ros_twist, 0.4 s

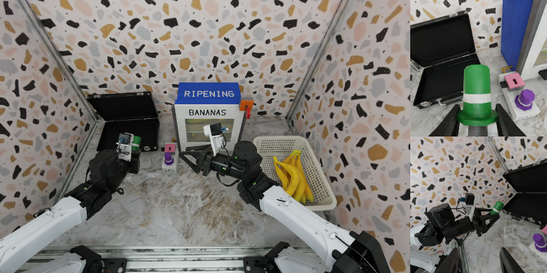R 271 -11 319, 36 93 -1, 75 -30 -59, 50. L 355 202 214, 93 -9 -35, -15 -98 -15, 43. Camera -60 -57 795, 64 -2 -77, -1 -100 1

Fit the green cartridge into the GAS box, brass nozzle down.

right_twist: {linear: {x: 0.005, y: 0.060, z: -0.003}, angular: {x: 0.04, y: 0.03, z: 0.06}}
right_gripper: {position: 0.050}
left_twist: {linear: {x: -0.083, y: -0.074, z: 0.054}, angular: {x: 0.09, y: -0.29, z: -0.34}}
left_gripper: {position: 0.000}
